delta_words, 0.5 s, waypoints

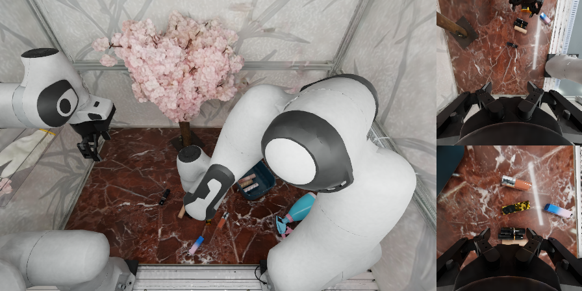R -88 813 379, 0 100 0, -30 0 -95, 85. L -389 544 449, -2 100 1, 2 1 -100, 85. Camera 872, -1 76 65, 100 1 0

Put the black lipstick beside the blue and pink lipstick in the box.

R left 18 down 13 near 9 cw 3 close 1
